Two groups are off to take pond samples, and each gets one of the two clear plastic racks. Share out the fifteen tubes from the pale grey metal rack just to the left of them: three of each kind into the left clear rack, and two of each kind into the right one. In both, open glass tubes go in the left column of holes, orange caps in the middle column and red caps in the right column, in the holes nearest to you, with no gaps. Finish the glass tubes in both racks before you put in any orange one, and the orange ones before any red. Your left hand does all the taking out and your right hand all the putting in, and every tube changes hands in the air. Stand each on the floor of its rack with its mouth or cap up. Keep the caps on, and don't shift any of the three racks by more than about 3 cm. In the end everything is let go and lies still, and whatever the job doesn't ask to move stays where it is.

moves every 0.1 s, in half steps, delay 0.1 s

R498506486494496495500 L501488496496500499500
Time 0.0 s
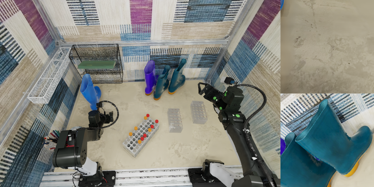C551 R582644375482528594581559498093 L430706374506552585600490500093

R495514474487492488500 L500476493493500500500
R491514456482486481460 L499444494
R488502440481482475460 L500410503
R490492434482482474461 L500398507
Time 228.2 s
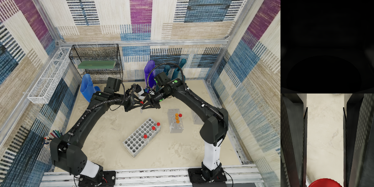C551 R492667353423561481479505598015 L496652352581554520525498403023

R504498501500500500495 L489494494500502500509
R507498500 L478488489
R525498504502504501506 L469484484
R540496507502510501500 L470482480
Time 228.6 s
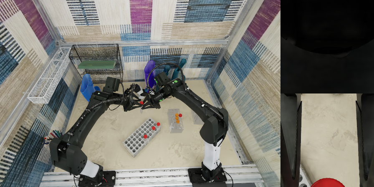C551 R492667353424561481479505598015 L494652352581555521526498404034

R564496501500522503500 L478486466502504497500
R586484500505534504500 L485492456504504495500
R574472498508532506500 L494494455505504494500
R572466502511534506500 L497510450504504495500
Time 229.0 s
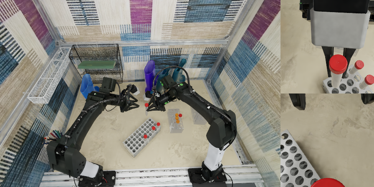C551 R501670352423563486489509599015 L491652350580556522527498404034

R572476504508536506500 L502522451504502495500
R572492502503534502500 L505524454
R579492502503538502500 L503526452
R582486502506540502500 L507526450504500495500
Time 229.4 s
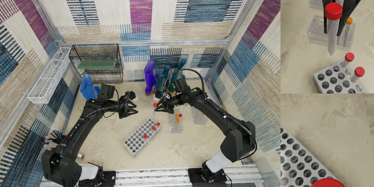C551 R512668351421562500506507600015 L489656343580556521527498404034

R574490501504536501500 L507528455
R577488501506536502500 L506530452
R580490500506538502500 L505532454
R575498497502536501500 L505532456
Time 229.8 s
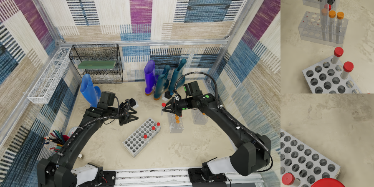C551 R524667350423562515524506597015 L490661336581555521527497404034

R578494496503538502500 L505532456504496498508
R582494497504538501500 L505534456504496498508
R575498497503534500500 L504532458504496498505
R578496496503536500500 L503532460
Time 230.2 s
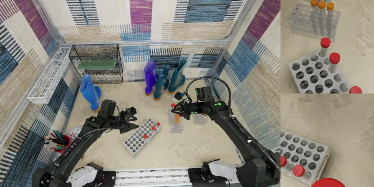C551 R537666349427561530542506591015 L490668328581555521527498404041

R582500492502538501500 L503534460504496498500
R576506490500534500500 L502534464
R577512488502534501500 L504538465
R579520492503536500500 L503540470
